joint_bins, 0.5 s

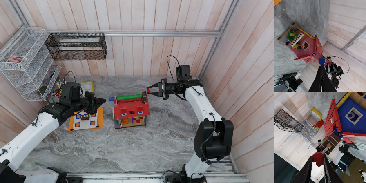R joints 4 97 85 -44 -63 83, 379 -136 276, 22 90 -37, -75 -9 -66, 27. L joints -20 75 62 -24 23 -98, 335 106 251, 56 -63 -54, 63 -11 77, 3. Camera -124 -62 877, 64 -1 -77, -1 -100 0

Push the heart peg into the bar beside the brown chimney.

128 129 130 127 128 127 42 128 128 128 128 128 128 8
